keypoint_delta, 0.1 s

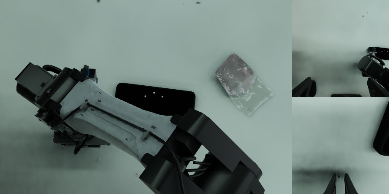R -111 774 184, 1 100 -1, 100 -1 -3, 15. L -274 482 233, 2 89 45, 100 0 -3, 95. Camera 790, 0 94 33, 100 0 0

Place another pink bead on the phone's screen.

R499503498494499499503500498 L500500500
